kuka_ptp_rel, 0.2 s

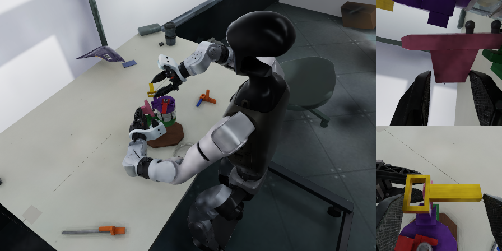R joints -63 -40 31 -19 92 58 -35, 334 18 242, 63 60 -49, 69 -73 0, 64. L joints -40 36 -15 50 56 -65 17, 354 79 159, 56 -83 2, -17 -14 -98, 32. Camera -109 506 825, 34 -54 -77, -84 -53 0

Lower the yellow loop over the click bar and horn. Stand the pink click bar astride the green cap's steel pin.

R: GRIP(51.2)
L: PTP_REL {A1 1.88, A2 0.84, A3 0.36, A4 -5.58, A5 1.97, A6 3.14, A7 0.34}
L: GRIP(20.2)
